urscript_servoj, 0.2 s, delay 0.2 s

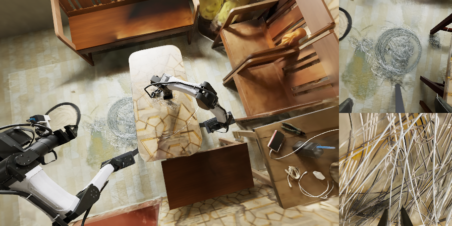R joints 41 138 115 -73 -4 -38, 326 -103 27, -13 0 -99, 97 -21 -12, 13. L joints 13 77 99 -85 6 10, 272 445 321, 46 0 -89, 2 -100 1, 92. Camera 99 -25 886, 13 -5 -99, -37 -93 0
servoj([0.7106, 2.4052, 2.0016, -1.2688, -0.0718, -0.6563]) # right
rq_move(220) # right
servoj([0.2208, 1.3507, 1.7320, -1.4921, 0.1130, 0.1820]) # left
rq_move(0) # left

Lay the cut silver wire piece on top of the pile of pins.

servoj([0.7123, 2.3915, 1.9998, -1.2618, -0.0727, -0.6537]) # right
rq_move(234) # right
